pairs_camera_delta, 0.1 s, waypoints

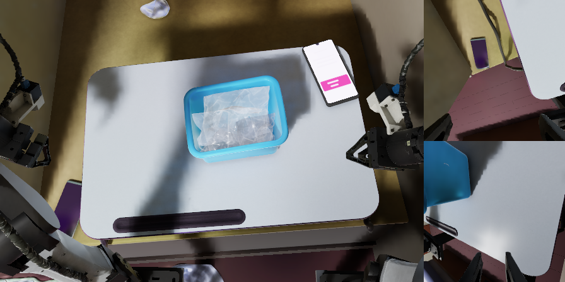R 266 26 788, -47 16 87, 88 10 46, 27. L -356 23 821, 12 38 92, 93 28 -24, 93. Camera 862, -10 -37 -92

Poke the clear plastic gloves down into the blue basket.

R: position x=+0 y=+0 z=+0 rotation rx=-0.3 ry=-0.1 rz=-0.5 grip=+1 | L: position x=-33 y=+14 z=+19 rotation rx=+0.5 ry=-1.2 rz=-0.3 grip=+1
